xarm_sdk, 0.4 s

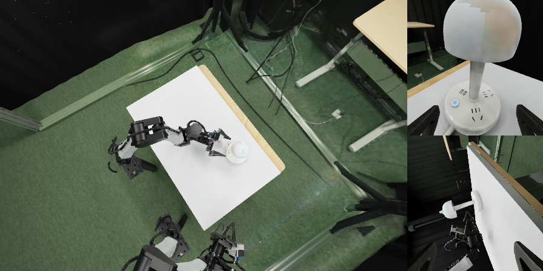R 258 -320 119, 85 45 -28, -33 4 -94, 93. L 465 -25 103, 58 -81 -10, -81 -58 8, 92. Camera 266 -119 1051, 14 21 -97, 83 -56 0
right.set_servo_cartesian([258.0, -320.5, 119.3, -106.4, 10.9, -65.1])
right.set_gripper_position(839)
left.set_servo_cartesian([465.0, -24.6, 103.0, 140.7, -82.8, -15.1])
left.set_gripper_position(831)

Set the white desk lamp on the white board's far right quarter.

right.set_servo_cartesian([258.0, -320.4, 119.3, -106.4, 10.9, -65.1])
right.set_gripper_position(850)
left.set_servo_cartesian([433.4, 22.2, 145.2, 136.3, -88.7, -12.4])
left.set_gripper_position(834)
